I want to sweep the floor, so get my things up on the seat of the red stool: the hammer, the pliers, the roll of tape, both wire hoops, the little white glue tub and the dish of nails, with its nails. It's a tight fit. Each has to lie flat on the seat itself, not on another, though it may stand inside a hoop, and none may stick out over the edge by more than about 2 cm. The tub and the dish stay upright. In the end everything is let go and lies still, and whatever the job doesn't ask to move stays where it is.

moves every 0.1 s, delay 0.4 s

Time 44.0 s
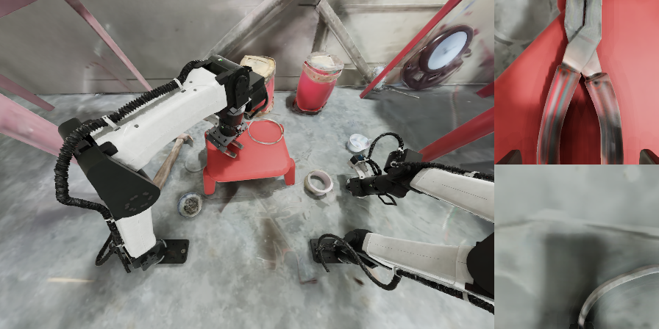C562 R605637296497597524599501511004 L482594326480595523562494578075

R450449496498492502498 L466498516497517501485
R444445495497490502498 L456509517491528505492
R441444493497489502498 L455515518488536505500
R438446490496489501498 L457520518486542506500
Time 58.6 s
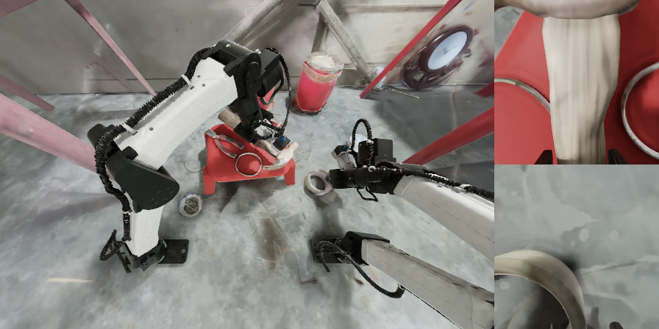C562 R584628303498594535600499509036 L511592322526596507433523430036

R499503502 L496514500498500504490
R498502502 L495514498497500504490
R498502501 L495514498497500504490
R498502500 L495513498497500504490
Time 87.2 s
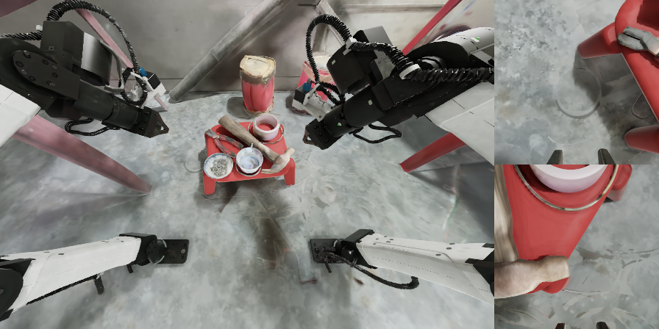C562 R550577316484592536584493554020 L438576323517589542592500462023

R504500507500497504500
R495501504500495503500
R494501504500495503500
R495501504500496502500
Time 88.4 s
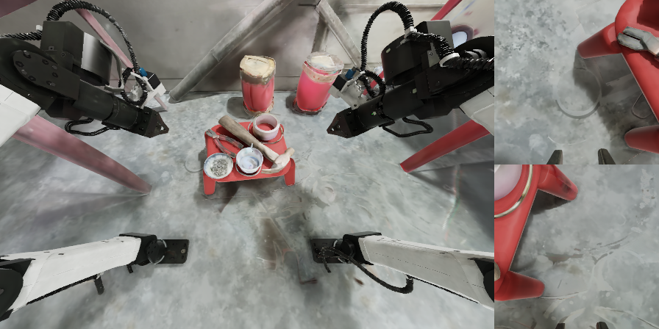C562 R563577322481590540590500543020 L438576323517589542592500462023

hold
hold
hold
hold
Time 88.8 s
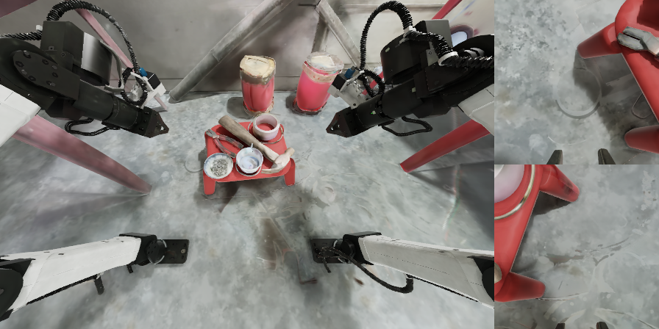C562 R563577322480589540590500544020 L438576323517589542592500462023

hold
hold
hold
hold
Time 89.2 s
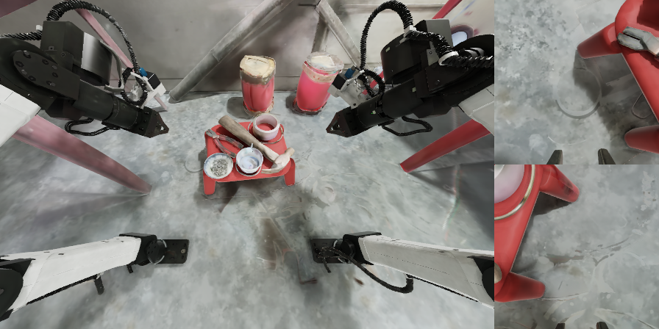C562 R563577322480589540590500544020 L438576323517589542592500462023

hold
hold
hold
hold
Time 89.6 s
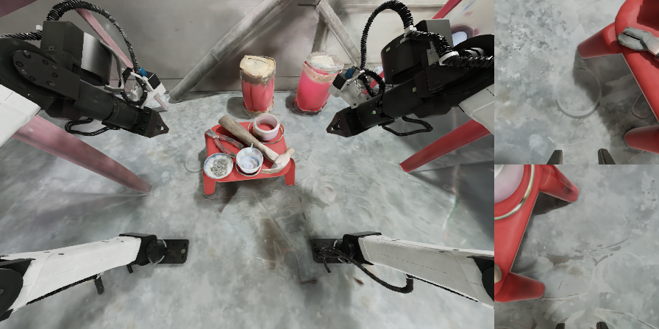C562 R563577323480589540590500544020 L438576323517589543592500462023

done
